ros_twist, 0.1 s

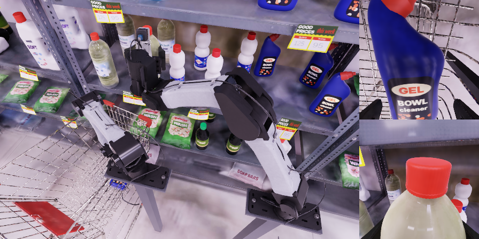R 326 283 261, 97 22 4, 23 -97 -3, 79. L 135 428 -376, -1 -3 -100, -10 -99 3, 91. Camera -249 22 672, 60 16 -79, 26 -97 0

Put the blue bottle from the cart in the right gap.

right_twist: {linear: {x: 0.096, y: 0.044, z: -0.030}, angular: {x: -0.09, y: 0.03, z: -0.04}}
right_gripper: {position: 0.038}
left_twist: {linear: {x: 0.001, y: -0.002, z: -0.056}, angular: {x: -0.02, y: -0.02, z: 0.00}}
left_gripper: {position: 0.092}
